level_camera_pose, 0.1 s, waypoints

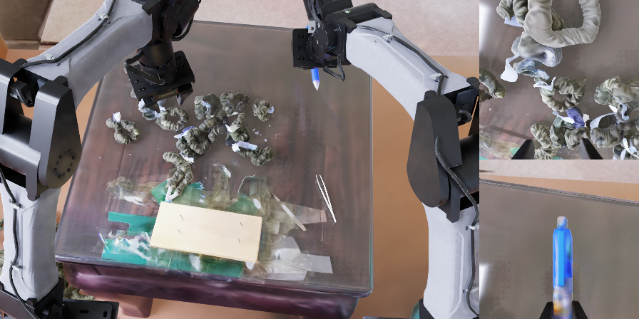R 140 745 587, -3 86 52, 100 1 5, 15. L -133 755 484, 0 100 -1, 92 0 39, 39. Camera 843, 0 90 44, 100 0 0
R535686397497586552600501505015 L467689371500600499592500539039

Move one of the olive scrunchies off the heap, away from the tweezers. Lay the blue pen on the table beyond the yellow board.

R535686397497586550600501505011 L466696375500600499590501544067
